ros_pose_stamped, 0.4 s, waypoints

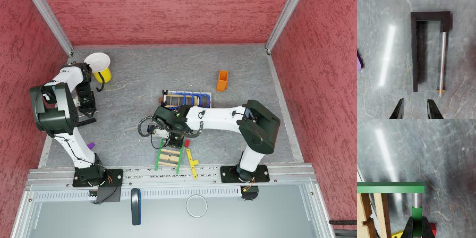R 136 -6 60, 4 17 -98, 98 -21 0, 12. L 282 370 63, -19 15 -97, 95 29 -14, 28. Camera -195 -17 917, 46 -2 -89, -3 -100 0
right_pose: {position: {x: 0.1357, y: -0.0062, z: 0.0600}, orientation: {x: -0.773, y: -0.628, z: -0.068, w: 0.055}}
right_gripper: {position: 0.0117}
left_pose: {position: {x: 0.2819, y: 0.3696, z: 0.0633}, orientation: {x: -0.596, y: -0.794, z: -0.004, w: 0.123}}
left_gripper: {position: 0.0280}

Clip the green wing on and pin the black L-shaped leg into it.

right_pose: {position: {x: 0.2058, y: 0.0045, z: 0.0780}, orientation: {x: -0.894, y: -0.435, z: -0.097, w: 0.042}}
right_gripper: {position: 0.0000}
left_pose: {position: {x: 0.2819, y: 0.3693, z: 0.0632}, orientation: {x: -0.596, y: -0.793, z: -0.003, w: 0.122}}
left_gripper: {position: 0.0290}
